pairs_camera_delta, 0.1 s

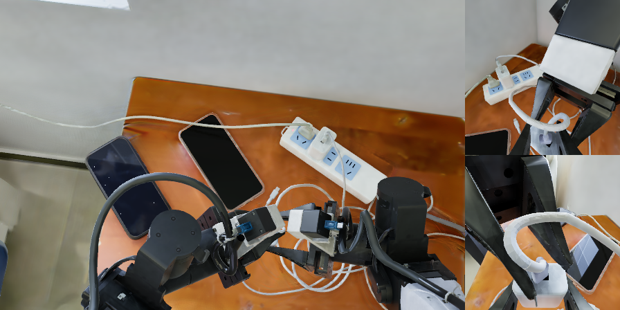R 60 113 745, -94 -10 32, 20 -94 29, 43. L 54 99 707, 84 -25 49, 41 88 -25, 24. Camera 846, 0 -28 -96

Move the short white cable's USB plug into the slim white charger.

R: position x=+0 y=+0 z=+0 grip=-43 | L: position x=+0 y=+3 z=+5 rotation rx=-1.4 ry=-1.0 rz=-0.1 grip=-1
